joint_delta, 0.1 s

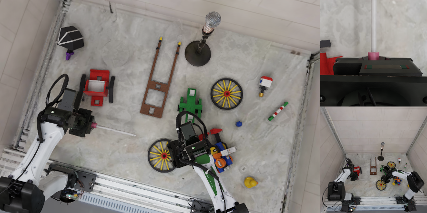R joints 35 98 59 -48 -30 97, 193 -65 59, -26 43 -86, 87 50 -1, 44. L joints 1 82 54 -60 15 -91, 234 264 90, 2 -26 -97, -100 -1 -1, 20. Camera 236 -15 1139, 13 3 -99, 24 -97 0

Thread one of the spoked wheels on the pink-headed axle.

R509504495515498506501 L500500500500500500487
